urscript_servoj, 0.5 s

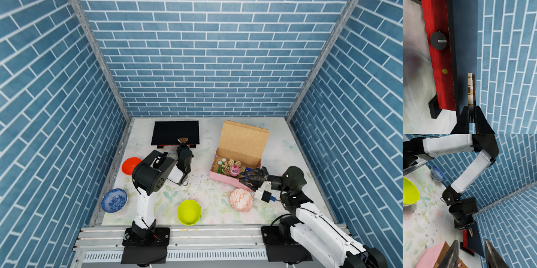R joints 14 43 14 30 -66 -60, 171 -104 241, 17 98 0, 49 -9 87, 32. L joints -29 116 40 61 -36 -98, 448 167 94, 97 13 -20, 20 2 98, 9. Camera -135 77 889, 64 -2 -77, -1 -100 1
servoj([0.2457, 0.7505, 0.2391, 0.5194, -1.1531, -1.0476]) # right
rq_move(168) # right
servoj([-0.5017, 2.0212, 0.7065, 1.0634, -0.6320, -1.7104]) # left
rq_move(231) # left

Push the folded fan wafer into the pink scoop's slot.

servoj([0.2457, 0.7505, 0.2339, 0.5349, -1.1531, -1.0468]) # right
rq_move(167) # right
servoj([-0.5321, 1.7650, 0.6582, 0.8769, -0.6045, -1.6772]) # left
rq_move(255) # left
